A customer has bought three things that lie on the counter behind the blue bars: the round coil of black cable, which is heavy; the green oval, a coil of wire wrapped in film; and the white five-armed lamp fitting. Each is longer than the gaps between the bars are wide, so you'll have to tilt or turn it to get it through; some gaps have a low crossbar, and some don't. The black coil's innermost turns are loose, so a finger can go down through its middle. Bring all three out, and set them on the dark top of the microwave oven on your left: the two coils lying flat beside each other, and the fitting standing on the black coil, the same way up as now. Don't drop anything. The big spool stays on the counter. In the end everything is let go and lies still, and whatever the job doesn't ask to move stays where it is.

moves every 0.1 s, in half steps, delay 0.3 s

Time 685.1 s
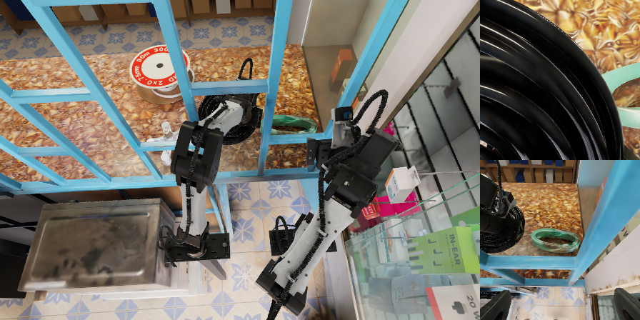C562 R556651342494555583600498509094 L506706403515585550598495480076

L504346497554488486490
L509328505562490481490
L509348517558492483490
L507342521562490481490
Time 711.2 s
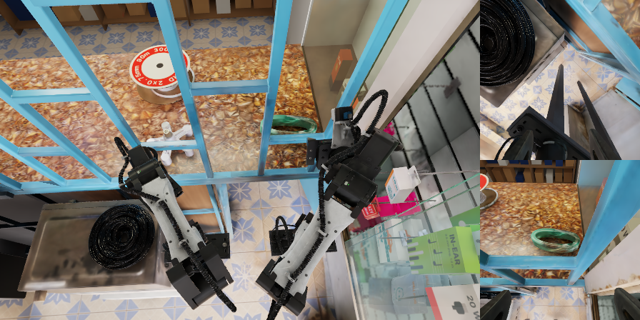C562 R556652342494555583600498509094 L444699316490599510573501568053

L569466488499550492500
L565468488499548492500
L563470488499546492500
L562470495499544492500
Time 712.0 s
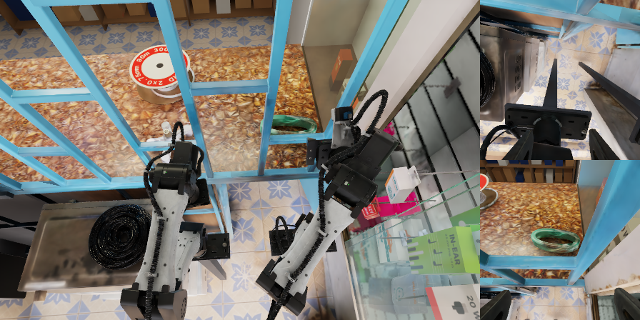C562 R556652342494555583600498509094 L466693316502599514598495517053

L570486560501538496500
L558488562505528495500
L558490574511528494500
L559494582514530496500
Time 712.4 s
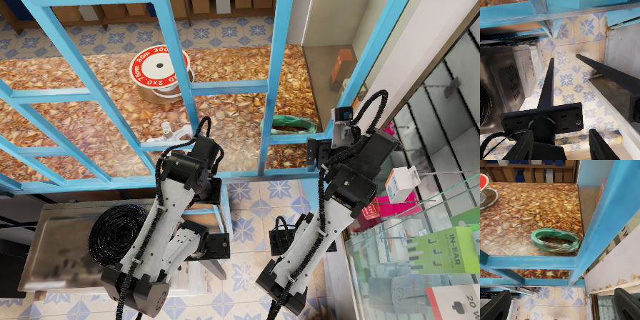C562 R556652342494555583600498509094 L476691318507599510599494492053

L564494591514534498500
L554494579514528498500
L547498584514526498500
L542500589516528500500
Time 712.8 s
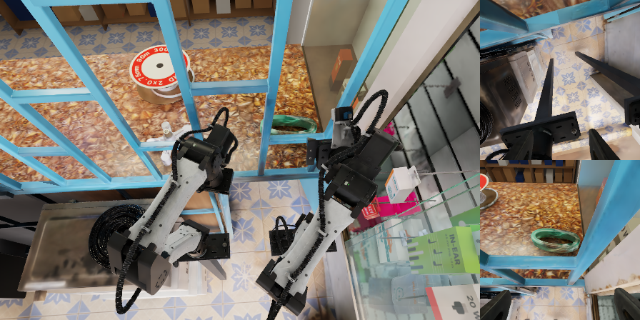C562 R556652342494555583600498509094 L483692326508599507598494480053

L544504603517530504500
L536502588517526504500
L526504591517526504500
L517504599517528506500
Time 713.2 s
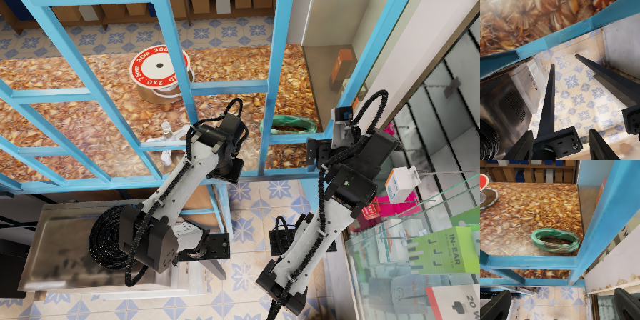C562 R556652342494555583600498509094 L489694336508599508595495469053

L513508613518530509500
L508506592517524507500
L506506592517526507500
L505506596517528507500
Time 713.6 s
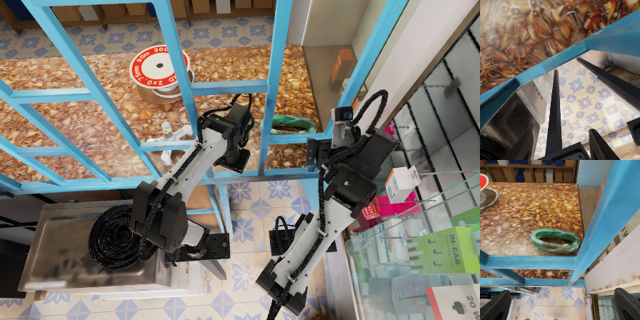C562 R556652342494555583600498509094 L494696349509599510590497457053

L505510613518530509500
L513516615517536507500
L523516614517540506500
L522508592517534504500
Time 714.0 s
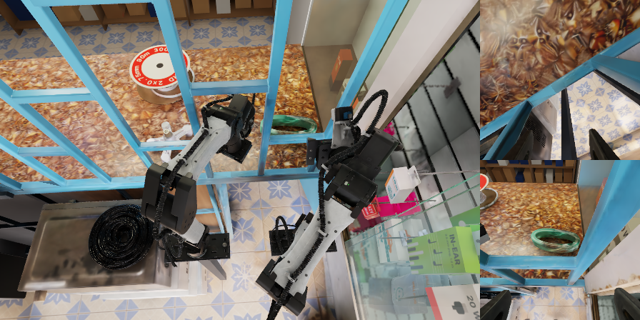C562 R556652342494555583600498509094 L495698358508599513586500449053

L537508583516536498500
L550508579513540494500
L552508575511536492500
L567510569510540488500
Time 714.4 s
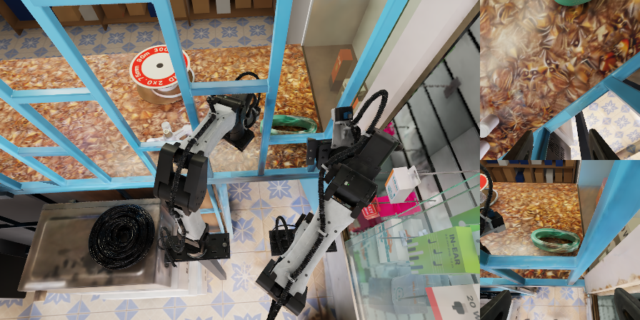C562 R556652342494555583600498509094 L497701371508598516578504437053

L580510561508544485500
L573506554508540485500
L584506550507544479500
L589508543506550475500
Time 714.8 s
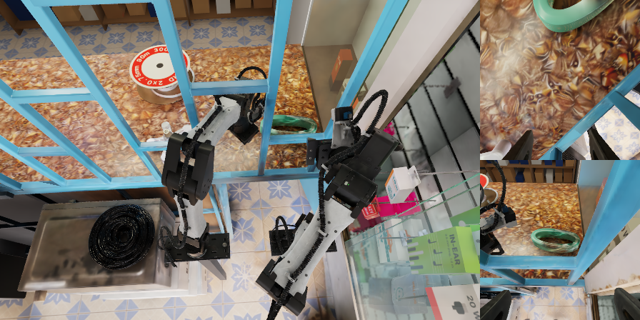C562 R556652342494555583600498509094 L503703379513597518568504426053

L598506546506554471500
L602506545507558469500
L599506540507558467500
L596504534507558465500
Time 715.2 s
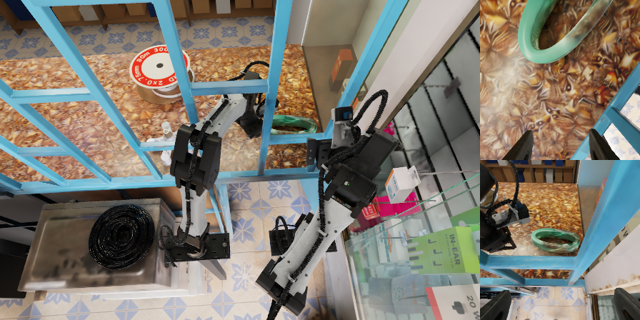C562 R556652342494555583600498509094 L515703386527595516551500414053

L597506528507558465500
L598508521507558465500
L595518512505556467500
L585522503503550469500
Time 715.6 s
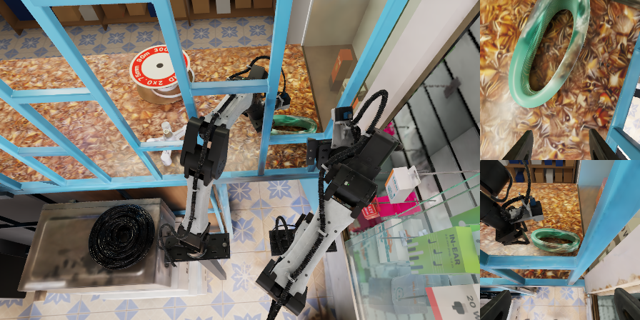C562 R556652342494555583600498509094 L525703391541591510532497405053

L566522496500540476500
L554524494501532480500
L546524497501528482500
L542526498502524484500
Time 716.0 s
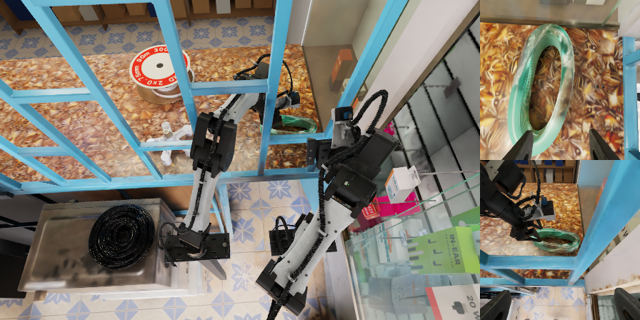C562 R556652342494555583600498509094 L536705394554584503509497400053

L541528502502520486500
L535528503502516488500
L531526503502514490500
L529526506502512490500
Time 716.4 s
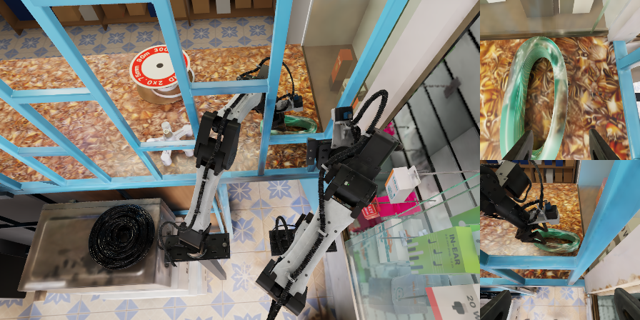C562 R556652342494555583600498509094 L540707393559581497500496400053

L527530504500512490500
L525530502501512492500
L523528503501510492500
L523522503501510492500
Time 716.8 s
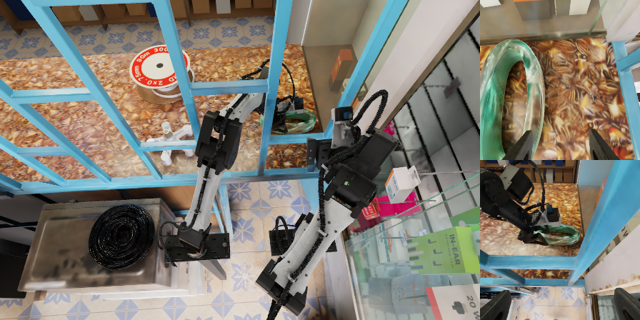C562 R556652342494555583600498509094 L542709393560580496497497400053

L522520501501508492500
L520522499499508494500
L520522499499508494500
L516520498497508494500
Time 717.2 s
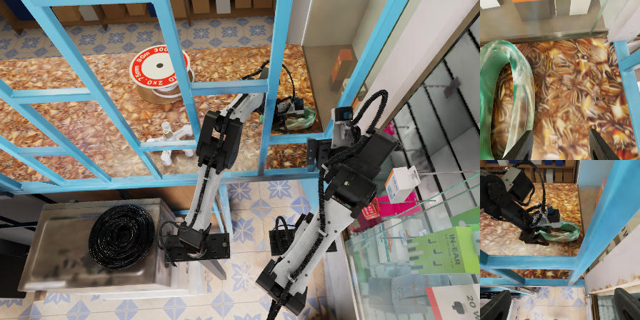C562 R556652342494555583600498509094 L542710393561579496496498400053

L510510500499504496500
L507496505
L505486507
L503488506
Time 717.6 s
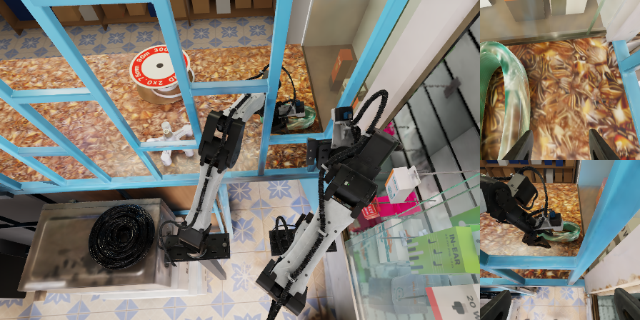C562 R556652342494555583600498509094 L544714392562578492493496400053

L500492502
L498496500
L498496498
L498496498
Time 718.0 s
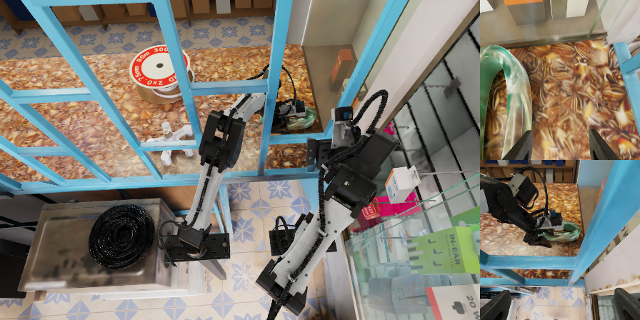C562 R556652342494555583600498509094 L545713393563577493492497400053

L498496498
L498496498
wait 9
L502498512500496502500
L504500524500494502500
L509502545501488504500
L511512561499484504500
L507538562493480509500
L500568551484478515500
L494578539480480515500
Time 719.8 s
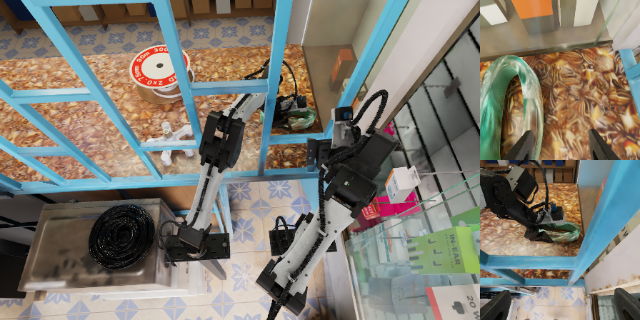C562 R556652342494555583600498509094 L547708398565576498494503400053

L493574535482482515500
L489578522486484512500
L486586512486488512500
L485594506487490510500
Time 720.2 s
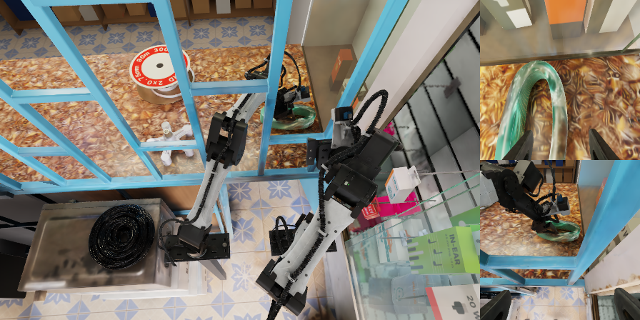C562 R556652342494555583600498509094 L550709407565576503500504400053

L487594510491492509500
L489598508491494507500
L490588512495494507500
L492582511495494507500
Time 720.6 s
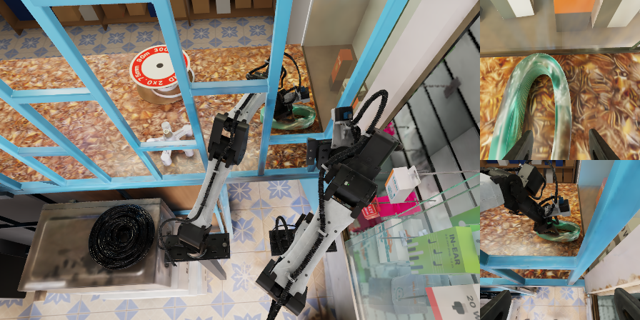C562 R556652342494555583600498509094 L550714408563577503504501400053

L492578511495494507500
L492576511495494507500
L489580510495494507500
L489584506493494507500
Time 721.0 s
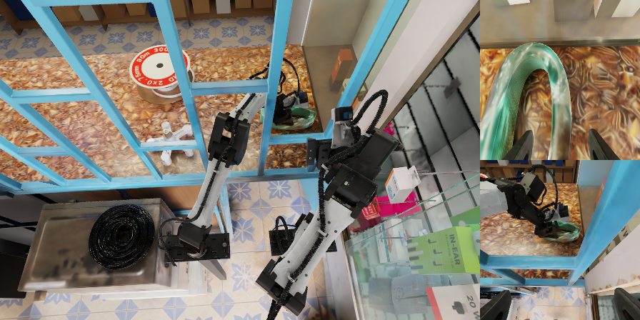C562 R556652342494555583600498509094 L550719408563578502504500400053

L489580506493494507500
L489570508493494507500
L489564508493494507500
L489562508493494507500
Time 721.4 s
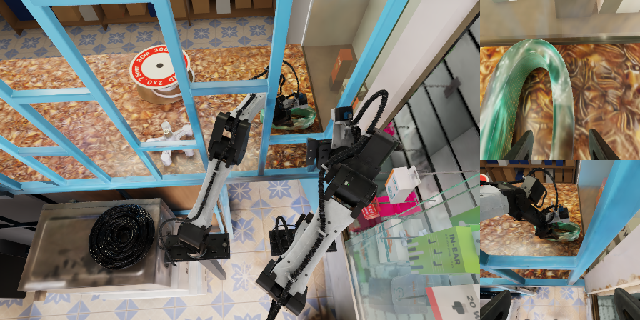C562 R556652342494555583600498509094 L550721408563578503504500400053

L489560508493494507500
L489558508493494507500
L491550505495496505500
L495528505
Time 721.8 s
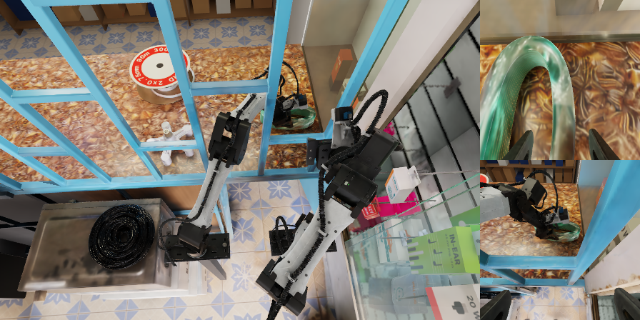C562 R556652342494555583600498509094 L550723408563578503504500400053

L499502508
L501492508
L499494504
L498494502
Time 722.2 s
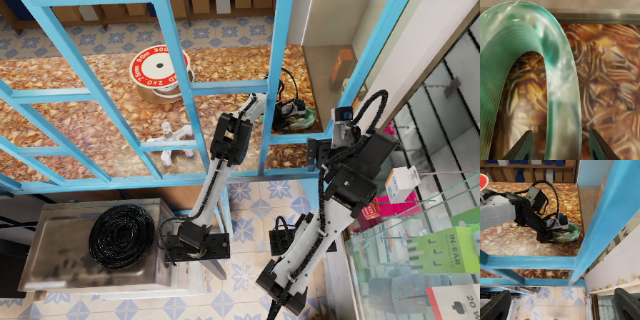C562 R556652342494555583600498509094 L549731408560580501506496400053

L498494502
L498494500
L498496500
L498494500
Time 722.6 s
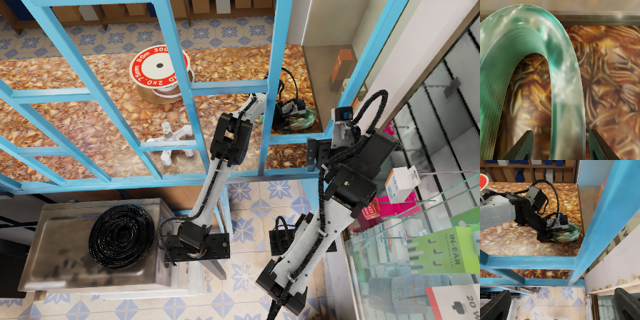C562 R556652342494555583600498509094 L549731409561580502506498400053

L500496500
L500496500
L502496498
L502496498
L502496498
L502496498
L502496498
L502496498
L502496498
L500496498
L502496498500500500460
L502496500500500500460
L502496498500500500466
L500498498500500500482
L500498498500500500483
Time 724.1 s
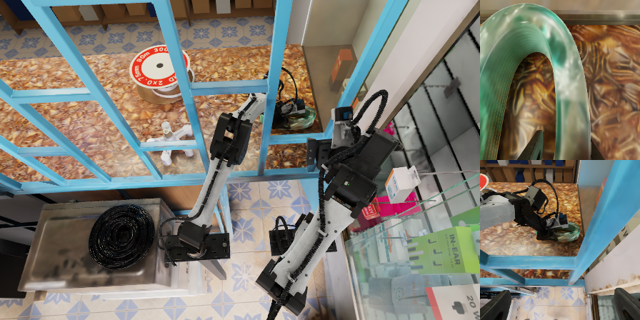C562 R556652342494555583600498509094 L549730409561579502507498400019

L500498498500500500484
L500498498500500500484
L497484494
L492472489
L485452484
L483434480
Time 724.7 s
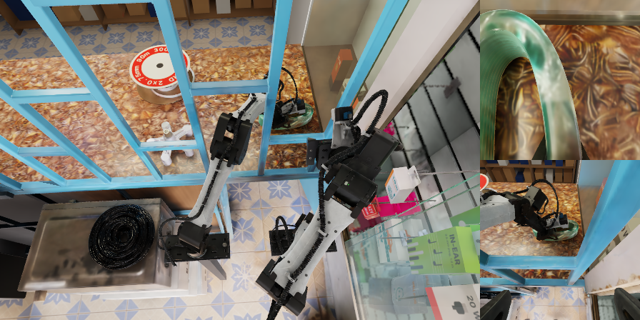C562 R556652342494555583600498509094 L549730409561580502507498400017

L483422484
L484412488
L490418501509500495490
L498424510511500494490
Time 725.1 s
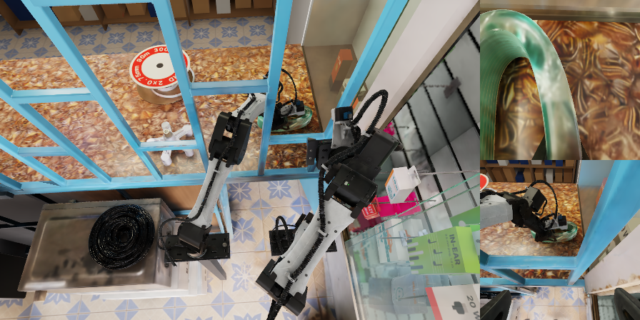C562 R556652342494555583600498509094 L547729404559581499507493400017

L502434516513502492490
L502442516513502494490
L505442517513502492490
L505440519515502492490
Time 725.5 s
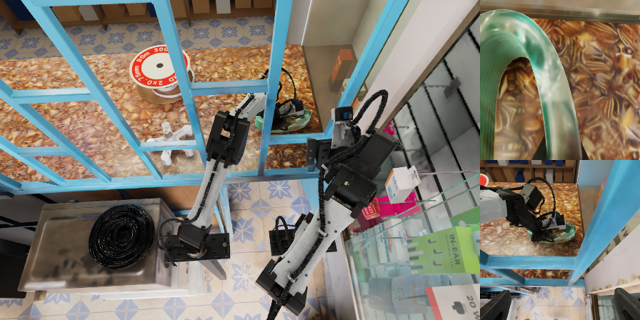C562 R556652342494555583600498509094 L545726402558582497507492401017

L505442519515502492490
L507448517513502492490
L508464513509502495490
L507484509505502495490
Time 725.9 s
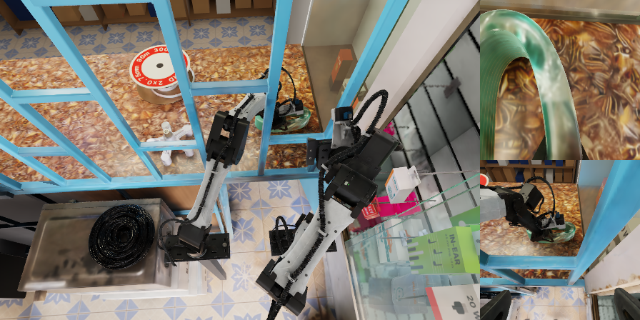C562 R556652342494555583600498509094 L545725402558582498508492401016

L504502501
L504510497
L504508497
L504508497
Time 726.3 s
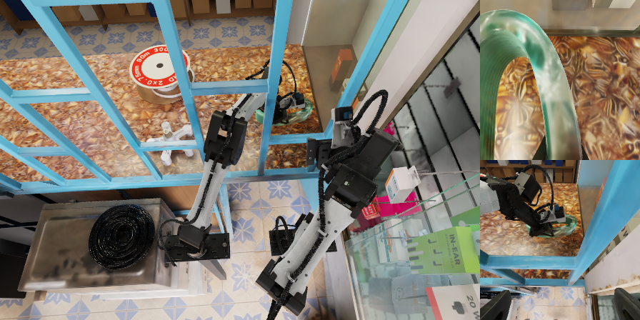C562 R556652342494555583600498509094 L545718405560580503507498400016

L504508497
L502508498
L502510498
L502510498
L500510498
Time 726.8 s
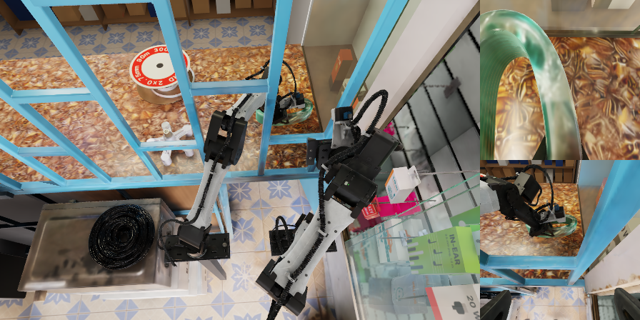C562 R556652342494555583600498509094 L545718405560580502507498400016

L500510500
L500510500
L500510500
L500508500
L500508500
L500506500
L500506500
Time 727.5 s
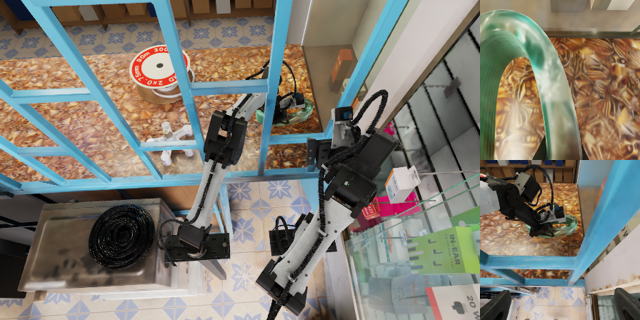C562 R556652342494555583600498509094 L546718405561579502506498400016

L495494495498498502490
L490480489498494502490
L483462484497484505490
L477436481497474507490
L468404489501462508490
L463388497505452509490
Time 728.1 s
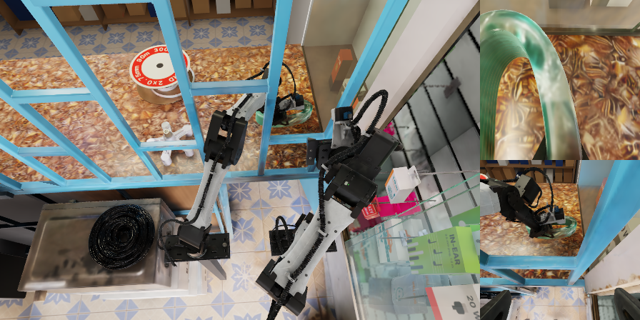C562 R556652342494555583600498509094 L544721402559580499507494400016

L454398503505444509490
L446420504501440510490
L438446503498438510490
L432458506496436511490
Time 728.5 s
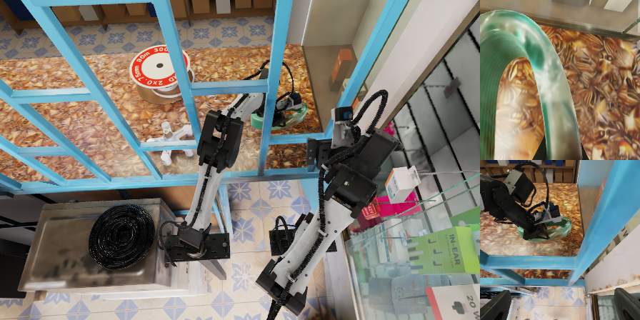C562 R556652342494555583600498509094 L540712399557582505522491403016

L426460507498432510490
L424456507500430510490
L426450505503430510490
L428448503505432509490
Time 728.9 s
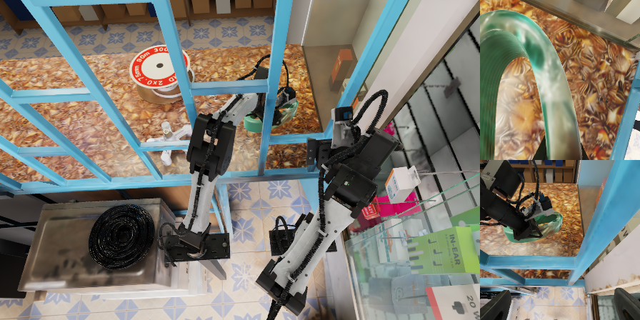C562 R556652342494555583600498509094 L533707396551585514546487412016

L427450497503432508490
L422454492503430508490
L415456485501430506490
L412456479501430506490
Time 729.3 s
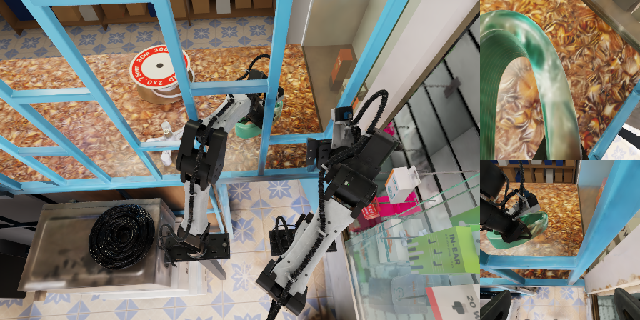C562 R556652342494555583600498509094 L524703392543587523569484429016

L416454468498432502490
L418456456498434500490
L436466465498448502490
L446468454494456503490
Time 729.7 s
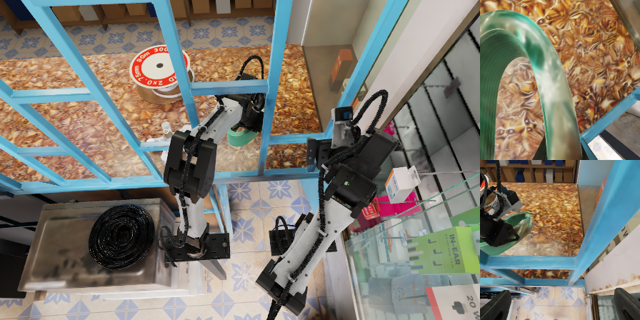C562 R556652342494555583600498509094 L514699386536589529586481452016

L453472444492458501490
L454478438488462502490
L460476425486466502490
L468474422488468500490
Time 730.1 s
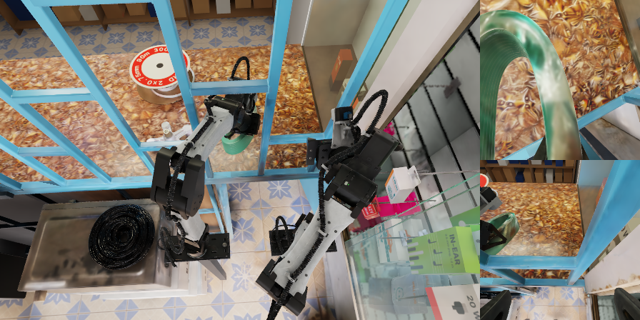C562 R556652342494555583600498509094 L509693379535587534592475470016

L473478413486470498490
L476480407484474498490
L478480406481476497490
L479482402479478497490
